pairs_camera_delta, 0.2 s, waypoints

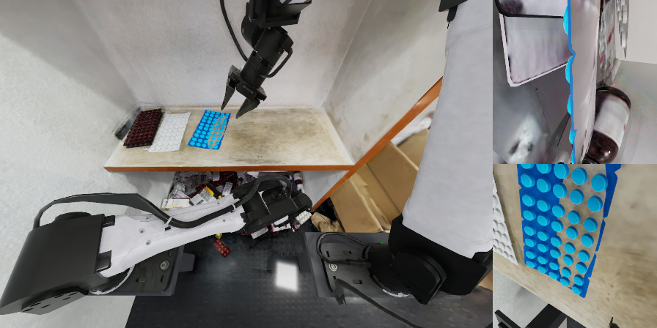R -42 -153 398, -56 59 58, 82 32 47, 43. L 224 126 713, 32 -42 85, 19 -85 -49, 8. Camera 688, -1 -58 -81

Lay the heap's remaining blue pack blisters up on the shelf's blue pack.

R: position x=+0 y=+0 z=+0 rotation rx=+0.1 ry=+0.0 rz=+0.0 grip=-1 | L: position x=-8 y=+2 z=+4 rotation rx=+0.7 ry=-1.3 rz=-0.6 grip=-3
